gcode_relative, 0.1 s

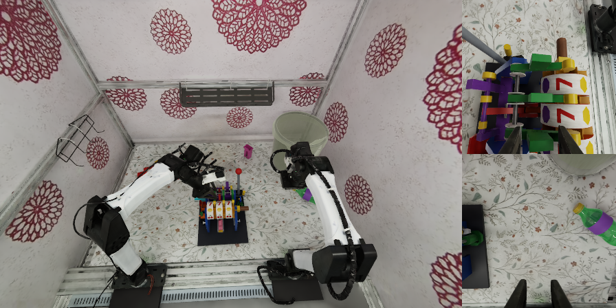R 271 -304 234, 32 0 -95, 0 -100 0, 24. L 257 6 204, -13 -63 -77, -98 -1 17, 33. Camera -116 -46 884, 65 -3 -76, -4 -100 0

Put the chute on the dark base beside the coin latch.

T1 G91 G1 X0.0 Y0.0 Z0.0 A0.0 B0.0 C0.0 S24.5
T2 G91 G1 X-0.3 Y-0.3 Z-0.2
